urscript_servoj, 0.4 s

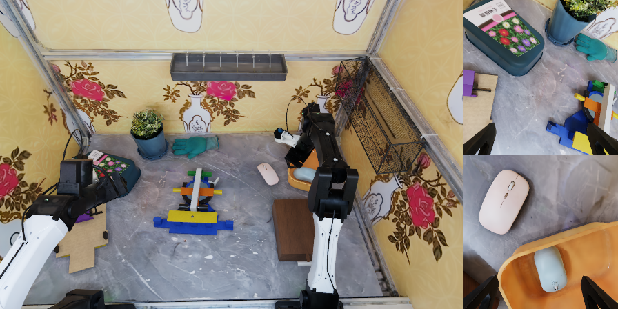R joints -5 134 128 -72 -7 -60, 505 -330 124, 23 9 -97, 80 -58 14, 84. L joints -4 63 55 -40 -3 -29, 311 290 220, 68 1 -73, 32 -90 29, 92. Camera -133 -62 902, 64 -2 -76, -2 -100 1
servoj([-0.0893, 2.3339, 2.2355, -1.2538, -0.1216, -1.0389]) # right
rq_move(23) # right
servoj([-0.0781, 1.0920, 0.9672, -0.6991, -0.0584, -0.4976]) # left
rq_move(0) # left

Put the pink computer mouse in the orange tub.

servoj([0.0412, 2.4462, 2.4102, -1.3730, -0.0583, -0.5319]) # right
rq_move(19) # right
